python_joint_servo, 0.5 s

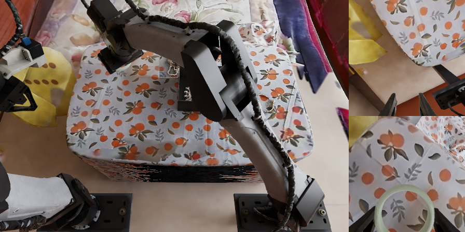R joints 46 146 127 -41 5 4, 439 197 44, 41 30 -86, 63 -77 4, 74. L joints 36 81 70 -76 9 66, 210 351 160, 12 -10 -99, -50 -86 2, 32. Camera -34 23 565, 47 0 -88, 0 -100 0
right.servo_j([0.797, 2.546, 2.216, -0.712, 0.084, 0.076])
right.gripper.move(0.074)
left.servo_j([0.630, 1.407, 1.215, -1.330, 0.151, 1.152])
left.gripper.move(0.032)

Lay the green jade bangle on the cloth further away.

right.servo_j([0.797, 2.543, 2.190, -0.683, 0.059, 0.070])
right.gripper.move(0.063)
left.servo_j([0.630, 1.398, 1.215, -1.330, 0.151, 1.152])
left.gripper.move(0.031)
